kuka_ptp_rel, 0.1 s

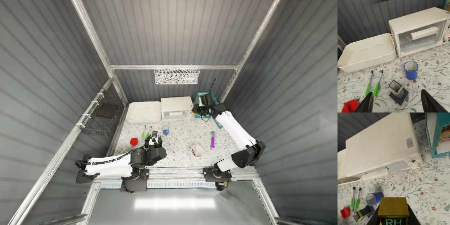R joints 21 88 94 -53 0 35, 383 -154 297, 62 25 -74, -10 -91 -40, 30. L joints -79 51 43 -43 -67 -39, 191 145 247, 94 -7 -32, -12 -98 -16, 60. Camera -115 49 882, 63 0 -77, -1 -100 -1

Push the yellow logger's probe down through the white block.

R: PTP_REL {A1 -0.58, A2 -0.24, A3 -0.68, A4 2.21, A5 0.88, A6 -1.53}
R: GRIP(0.0)
L: PTP_REL {A1 1.57, A2 -0.85, A3 0.42, A4 -2.75, A5 1.44, A6 -1.43}
L: GRIP(60.3)
